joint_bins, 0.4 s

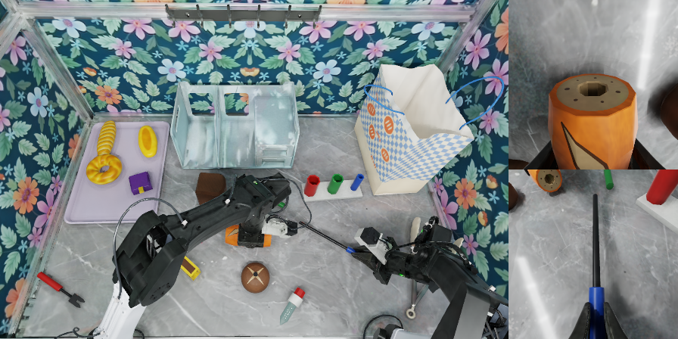R joints -29 81 30 -33 -51 -83, 234 -288 47, 41 64 -65, 84 -54 0, 15. L joints -48 126 102 -65 1 46, 286 -5 38, -1 2 -100, -100 7 1, 56. Camera -5 -2 853, 53 -1 -85, 0 -100 1

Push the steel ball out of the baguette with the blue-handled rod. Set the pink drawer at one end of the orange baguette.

128 128 128 128 128 128 10 134 116 116 128 130 33 123
